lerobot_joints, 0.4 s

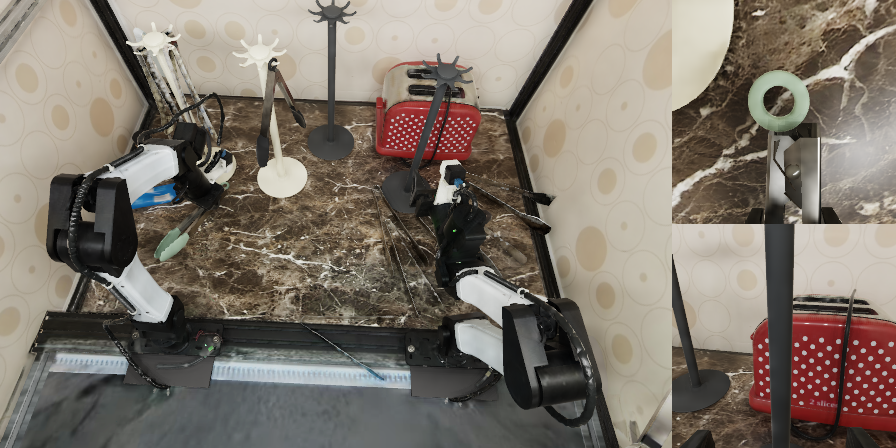R joints 10 64 12 52 1 -1, 341 -246 200, 99 16 0, 16 -99 0, 68. L joints -3 98 63 -45 1 25, 333 286 51, 17 -2 -99, -46 -88 -6, 27. Camera -158 -40 862, 48 0 -88, 4 -100 2
{"right_j1.pos": 10.2, "right_j2.pos": 64.3, "right_j3.pos": 12.2, "right_j4.pos": 52.3, "right_j5.pos": 0.8, "right_j6.pos": -0.6, "right_grip.pos": 75, "left_j1.pos": -3.1, "left_j2.pos": 97.7, "left_j3.pos": 63.2, "left_j4.pos": -45.3, "left_j5.pos": 0.6, "left_j6.pos": 25.0, "left_grip.pos": 30}

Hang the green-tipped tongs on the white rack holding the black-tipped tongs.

{"right_j1.pos": 10.2, "right_j2.pos": 64.3, "right_j3.pos": 12.2, "right_j4.pos": 52.3, "right_j5.pos": 0.8, "right_j6.pos": -0.6, "right_grip.pos": 75, "left_j1.pos": -6.2, "left_j2.pos": 79.6, "left_j3.pos": 65.3, "left_j4.pos": -50.2, "left_j5.pos": 7.4, "left_j6.pos": 22.4, "left_grip.pos": 0}
